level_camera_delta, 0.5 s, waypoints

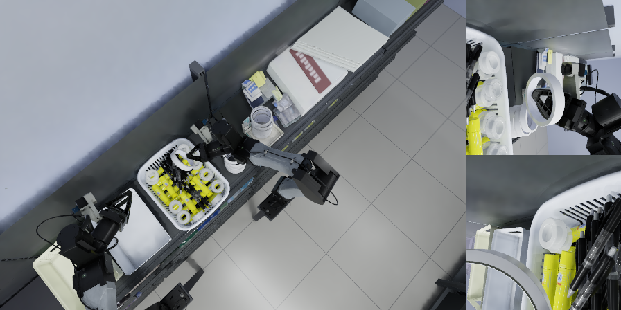R -152 909 286, -91 41 -11, 32 84 44, 9. L -316 798 116, 34 32 88, 32 -92 21, 53. Camera 1083, 0 95 30, 100 0 0

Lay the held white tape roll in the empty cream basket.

R428495447449499532491 L513513511520503465499
